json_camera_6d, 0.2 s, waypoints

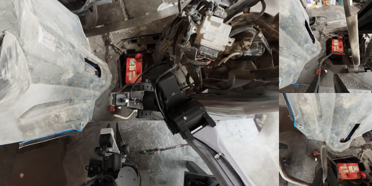R -44 19 545, -76 -3 65, 4 -100 1, 9. L -91 118 576, -6 -84 53, 100 -9 -2, 25. Camera 785, -6 -16 -98
{"right": {"position": [-0.044, 0.019, 0.545], "rotation": [-0.652, -0.037, -0.757, 0.044, -0.999, 0.010], "gripper": 0.009}, "left": {"position": [-0.091, 0.118, 0.576], "rotation": [-0.064, -0.528, -0.847, 0.996, -0.087, -0.021], "gripper": 0.025}}

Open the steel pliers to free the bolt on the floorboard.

{"right": {"position": [-0.001, 0.033, 0.597], "rotation": [-0.912, -0.067, -0.404, 0.034, -0.996, 0.087], "gripper": 0.000}, "left": {"position": [-0.092, 0.118, 0.575], "rotation": [-0.067, -0.525, -0.848, 0.996, -0.091, -0.023], "gripper": 0.025}}
